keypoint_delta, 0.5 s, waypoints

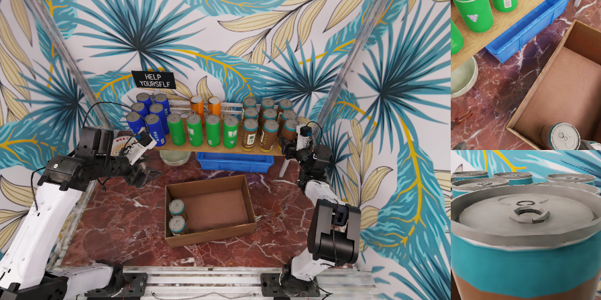R 265 629 584, -36 1 93, 93 0 36, 56. L -224 562 383, 55 68 48, 67 -1 -74, 75. Camera 896, 1 78 63, 100 -2 0

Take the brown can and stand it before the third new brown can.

R498515496513501504490503495 L499500500499499502506500496
